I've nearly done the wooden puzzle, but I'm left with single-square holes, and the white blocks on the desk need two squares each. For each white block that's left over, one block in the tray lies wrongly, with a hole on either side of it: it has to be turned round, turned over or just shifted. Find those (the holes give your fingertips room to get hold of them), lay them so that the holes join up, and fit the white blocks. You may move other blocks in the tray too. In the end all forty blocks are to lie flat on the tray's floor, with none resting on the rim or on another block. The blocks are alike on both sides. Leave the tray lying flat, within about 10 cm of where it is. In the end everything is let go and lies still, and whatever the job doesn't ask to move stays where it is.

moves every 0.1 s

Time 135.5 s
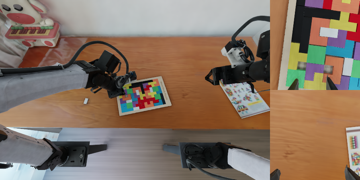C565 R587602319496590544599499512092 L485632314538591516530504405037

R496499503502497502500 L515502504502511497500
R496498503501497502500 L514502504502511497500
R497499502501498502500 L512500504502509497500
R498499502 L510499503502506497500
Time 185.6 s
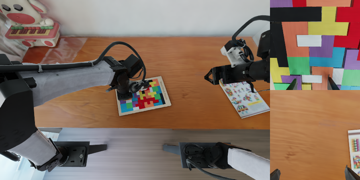C565 R586601320493589545599501514092 L490635310511599510516509402040

L501483502504499496500
L500486501503499497500
L500488500503499497500
L500488500503499497500
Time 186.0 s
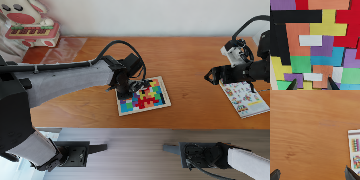C565 R586601320493589545599501514092 L490634310512599511516509402040

L500488500503499498500
L499492500
L498499499
L497502498
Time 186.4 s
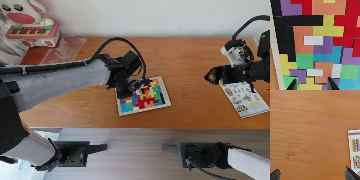C565 R586601320493589545599501514092 L490631310514598514517511402040

L497503498
L498501499
hold
hold
